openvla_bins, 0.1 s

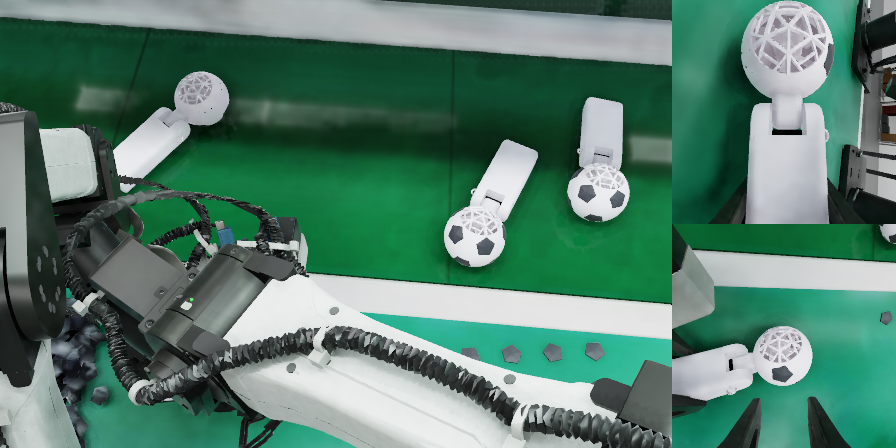R -37 122 634, 16 19 97, 99 0 -17, 33. L -121 146 694, 61 74 28, 16 23 -96, 44. Camera 709, 0 -52 -85

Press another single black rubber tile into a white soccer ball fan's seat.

144 125 132 120 127 132 91 128 128 128 128 128 128 0
